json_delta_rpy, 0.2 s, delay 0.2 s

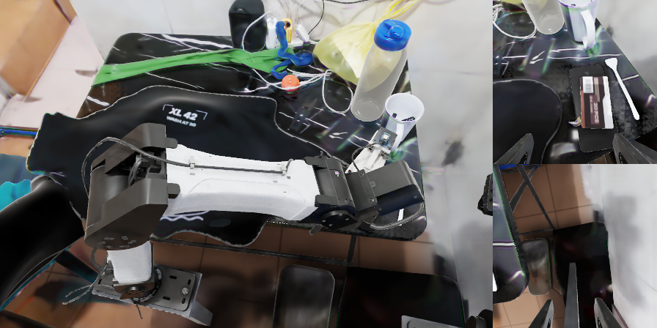R 249 -331 97, 23 -2 -97, -10 -100 -1, 39. L 245 -81 127, 66 -19 -73, -37 -92 -9, 75. Camera -81 10 727, 47 18 -86, 21 -97 -9

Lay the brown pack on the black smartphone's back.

{"right": {"grip": 0.42}, "left": {"position": {"x": 0.0, "y": -0.4, "z": 1.2}, "rotation": {"roll": -0.1, "pitch": 0.0, "yaw": 0.4}}}
